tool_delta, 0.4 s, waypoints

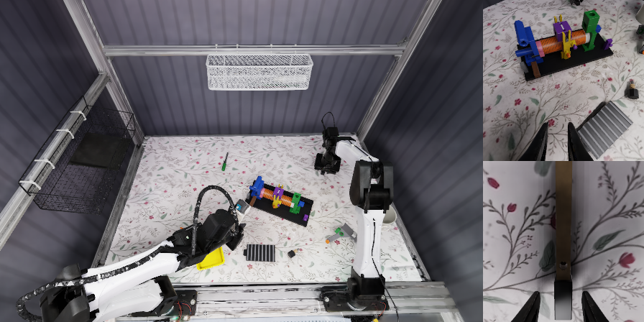R 374 854 642, 8 97 23, 95 0 -31, 45. L -3 734 328, 52 62 59, 73 3 -68, 21. Camera 872, 0 78 63, 100 0 0

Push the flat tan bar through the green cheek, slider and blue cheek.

R501501499500500500455 L500500500500500500499
